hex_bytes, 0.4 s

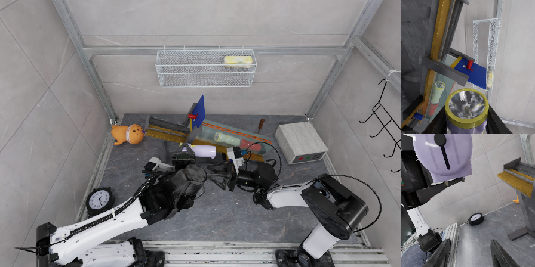R 32 654 360, -98 -16 11, 4 43 90, 51. L -52 557 381, -3 23 97, 2 -97 23, 45. Camera 896, 0 77 63, 100 0 0

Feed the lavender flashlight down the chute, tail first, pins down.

8058008037FA7F27FE70A7C971482B8CF7B9972FFF
